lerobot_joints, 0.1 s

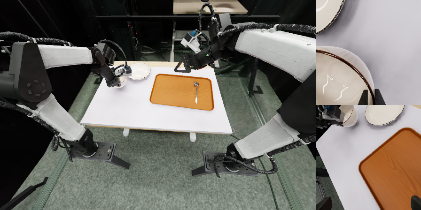R joints 18 93 82 -47 -38 -13, 346 -90 220, 21 71 -67, 73 -57 -38, 93. L joints -5 98 67 -42 5 57, 365 264 75, 29 -11 -95, -86 -47 -20, 8. Camera -97 -29 559, 56 8 -82, 9 -100 -3
{"right_j1.pos": 17.9, "right_j2.pos": 93.4, "right_j3.pos": 82.4, "right_j4.pos": -47.0, "right_j5.pos": -37.9, "right_j6.pos": -13.3, "right_grip.pos": 99, "left_j1.pos": -4.8, "left_j2.pos": 97.6, "left_j3.pos": 66.5, "left_j4.pos": -41.8, "left_j5.pos": 5.3, "left_j6.pos": 56.9, "left_grip.pos": 9}

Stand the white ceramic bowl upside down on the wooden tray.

{"right_j1.pos": 18.1, "right_j2.pos": 99.6, "right_j3.pos": 87.9, "right_j4.pos": -43.7, "right_j5.pos": -53.6, "right_j6.pos": -23.3, "right_grip.pos": 100, "left_j1.pos": -12.7, "left_j2.pos": 82.1, "left_j3.pos": 51.3, "left_j4.pos": -9.7, "left_j5.pos": 3.0, "left_j6.pos": 59.0, "left_grip.pos": 0}
